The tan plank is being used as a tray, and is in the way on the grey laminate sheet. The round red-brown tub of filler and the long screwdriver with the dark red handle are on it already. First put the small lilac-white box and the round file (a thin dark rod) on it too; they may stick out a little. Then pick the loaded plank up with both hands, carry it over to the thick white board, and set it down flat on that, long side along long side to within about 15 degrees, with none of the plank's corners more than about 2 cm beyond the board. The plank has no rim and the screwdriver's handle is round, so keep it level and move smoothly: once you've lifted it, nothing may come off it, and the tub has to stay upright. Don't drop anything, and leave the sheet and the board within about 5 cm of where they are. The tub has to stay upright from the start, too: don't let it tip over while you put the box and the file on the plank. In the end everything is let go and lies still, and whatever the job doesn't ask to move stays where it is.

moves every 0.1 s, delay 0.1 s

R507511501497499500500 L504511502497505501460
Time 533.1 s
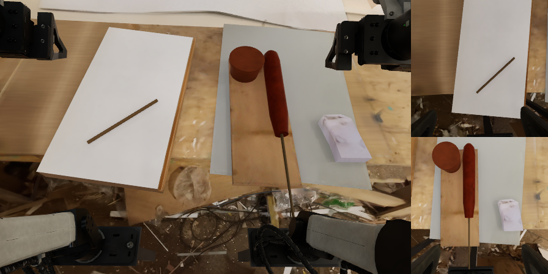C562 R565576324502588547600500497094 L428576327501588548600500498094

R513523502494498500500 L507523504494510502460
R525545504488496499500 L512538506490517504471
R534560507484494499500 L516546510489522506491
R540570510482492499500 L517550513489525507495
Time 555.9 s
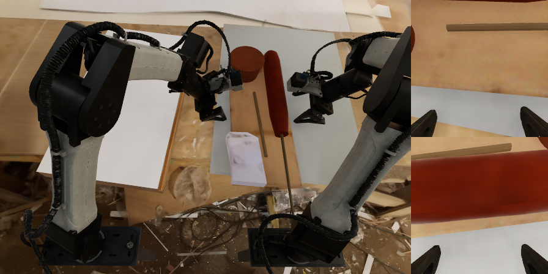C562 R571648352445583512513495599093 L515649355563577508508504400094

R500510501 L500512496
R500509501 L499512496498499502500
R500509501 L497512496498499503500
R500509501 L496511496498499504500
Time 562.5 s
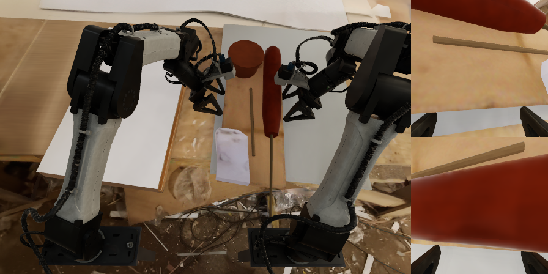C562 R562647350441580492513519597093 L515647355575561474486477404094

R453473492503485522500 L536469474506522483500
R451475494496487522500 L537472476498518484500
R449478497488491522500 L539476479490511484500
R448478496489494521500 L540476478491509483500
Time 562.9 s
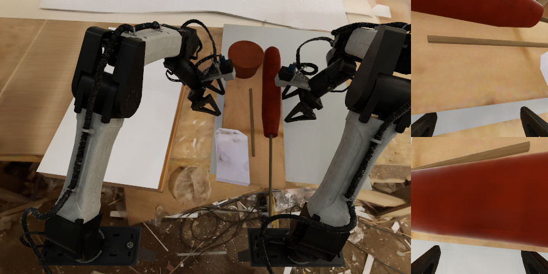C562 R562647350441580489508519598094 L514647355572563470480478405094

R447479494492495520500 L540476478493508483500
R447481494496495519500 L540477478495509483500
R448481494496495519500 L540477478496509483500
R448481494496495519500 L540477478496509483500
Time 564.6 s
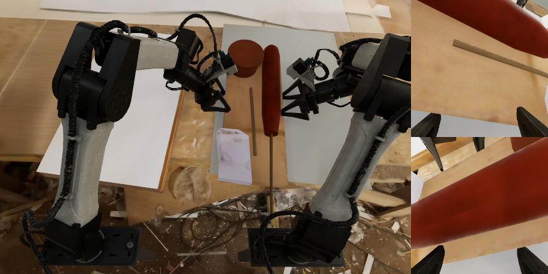C562 R559645353417556506528533590080 L518646356580558487510465407082

R469508508470512507476 L530496489474489490476
R469509508466515507484 L528489490471485487484
R470508509462521507479 L528486488466480489479
R471506509459525506487 L529483485462476492487
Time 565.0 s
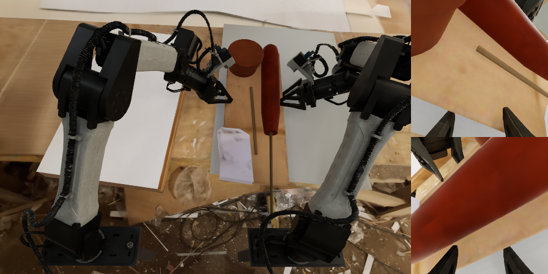C562 R559645358416554509541551576050 L520646360584554494526449418051

R471503506454530505486 L528489478455472499485
R471500503450533505492 L527493472450470504491
R471499499448533502492 L527499469445472509491
R471497496447533500495 L527503467441475512500
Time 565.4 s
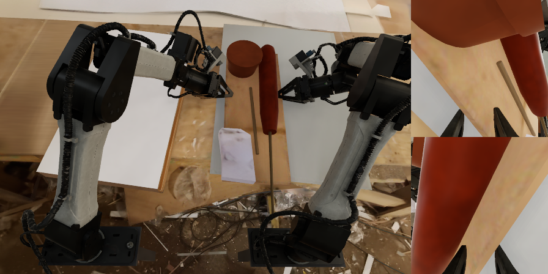C562 R558645362417554516556576534032 L521647362584553505550426455032

R475497494464519500469 L525502468456489508469
R478497492481506501471 L523502469471503502471
R480495493492499503478 L523496474485511496478
R482496493494498503478 L522493479491513494479
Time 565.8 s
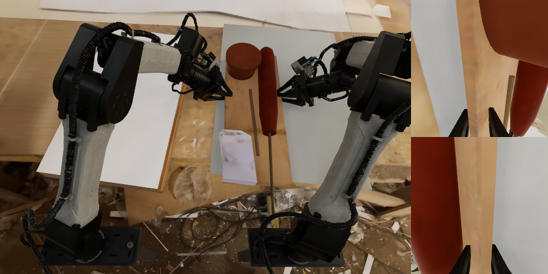C562 R557646363421559518559580499023 L521648362578562501562422494022

R482496493494498503478 L522492478494512494480
R482496493495497503490 L523493477495511494490
R482496493496497503490 L523493477496510494490
R482496493496497503490 L523493477496510494490
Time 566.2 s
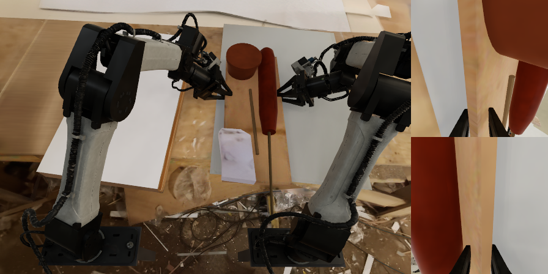C562 R557646363421559518559581497023 L521648362579562497561421496022

R481496493496497503490 L523492477496510494490
R481496493496497503490 L523492477496510494490
R482496493496497503490 L523492477496510495490
R482496493496497503490 L523492477496510494490
R479491492496496504490 L529480481500512491490
R476486491496496506490 L535468484504513488490
R474474492495497509490 L539446486508514483490
R471462492495498512490 L543424487511516478490
R471458491494498512490 L542419487512516478490
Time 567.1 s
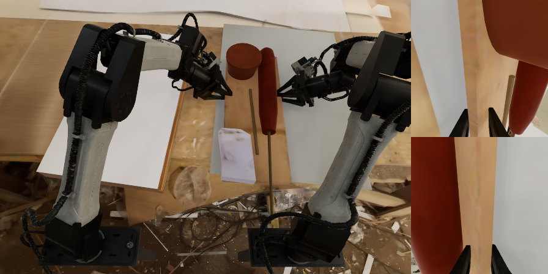C562 R557646363421559518559581497023 L521648362579562497561421496022

R471455490492498513490 L542413486512516478490
R470445489492499513490 L539399486514515477490
R469436490493499513490 L536386488516515477490
R465425493495499514490 L529376490518514478490
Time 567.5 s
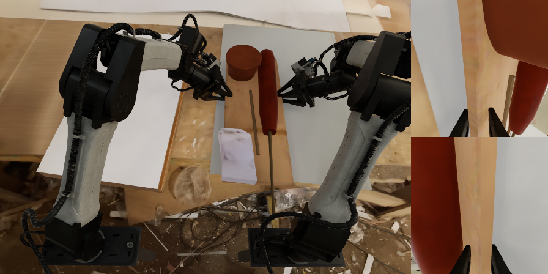C562 R557645362421560515559580493023 L521647361579561495561421499022

R461413495497499515490 L523366492519513478490
R453411500501500515490 L514364493521513477490
R446412503505500515490 L506366494522513477490
R435423506507499515490 L495380492521512477490
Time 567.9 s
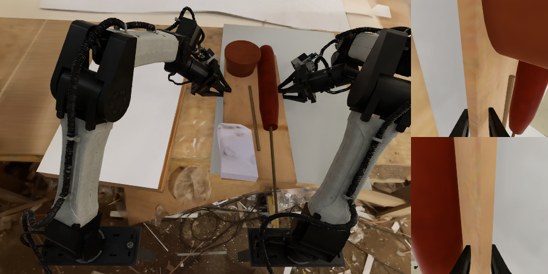C562 R555638361421559513559580492023 L518640360579561494562421501022

R428435507508498516490 L487394489519512478490
R417445506508497516490 L476409486516511479490
R410449505508496516490 L468419482513510479490
R402449505508495514490 L460420483512509478490
